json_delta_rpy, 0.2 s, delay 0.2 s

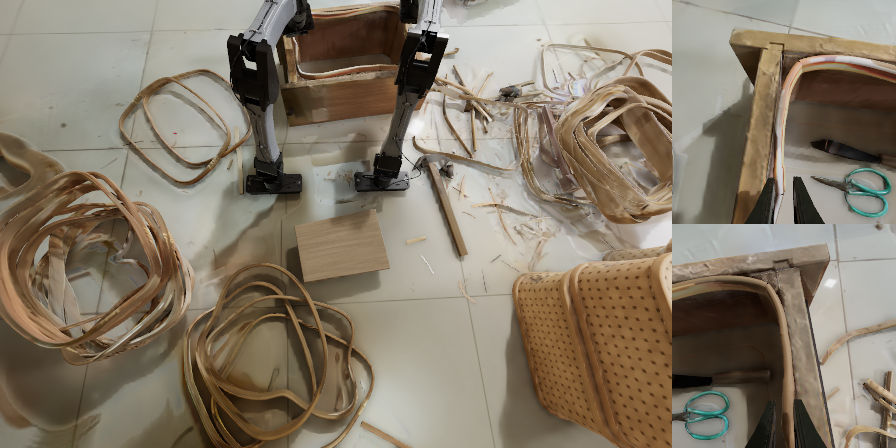R 498 -290 240, 56 0 -83, -2 -100 -2, 14. L 448 95 242, 56 13 -82, 25 -97 2, 15. Camera -414 5 898, 28 -3 -96, -4 -100 2

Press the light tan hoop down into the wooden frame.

{"right": {"position": {"x": -17.9, "y": 0.3, "z": 1.3}, "rotation": {"roll": 3.0, "pitch": -1.7, "yaw": 1.8}}, "left": {"position": {"x": -17.2, "y": -0.1, "z": -1.3}, "rotation": {"roll": -3.0, "pitch": -2.5, "yaw": -1.3}, "grip": 0.15}}
